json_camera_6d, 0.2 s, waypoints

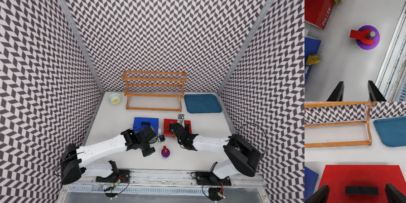R 183 158 898, 4 -36 93, 100 6 -2, 87. L -1 289 766, 40 49 78, 32 72 -61, 38. Camera 908, -1 -64 -77
{"right": {"position": [0.183, 0.158, 0.898], "rotation": [0.052, -0.929, -0.367, 0.998, 0.065, -0.023], "gripper": 0.087}, "left": {"position": [-0.001, 0.289, 0.766], "rotation": [0.860, -0.493, -0.133, 0.319, 0.721, -0.615], "gripper": 0.038}}

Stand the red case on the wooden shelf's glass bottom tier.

{"right": {"position": [0.189, 0.164, 0.901], "rotation": [0.022, -0.937, -0.348, 0.997, 0.044, -0.055], "gripper": 0.087}, "left": {"position": [-0.001, 0.288, 0.766], "rotation": [0.860, -0.493, -0.134, 0.319, 0.723, -0.613], "gripper": 0.038}}
